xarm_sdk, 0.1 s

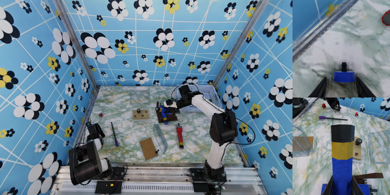R 359 -57 174, -7 83 -55, 96 21 20, 26. L 245 448 17, 52 45 -73, 64 -77 -1, 45. Camera -124 65 896, 64 1 -77, 1 -100 0
right.set_servo_cartesian([359.4, -56.6, 173.8, 160.1, -53.8, 118.9])
right.set_gripper_position(232)
left.set_servo_cartesian([245.1, 448.2, 17.0, -179.0, -43.0, 39.4])
left.set_gripper_position(399)

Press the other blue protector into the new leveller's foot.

right.set_servo_cartesian([359.2, -56.5, 173.8, 160.1, -53.9, 118.9])
right.set_gripper_position(4)
left.set_servo_cartesian([253.7, 450.4, 20.4, -179.4, -44.9, 38.5])
left.set_gripper_position(403)
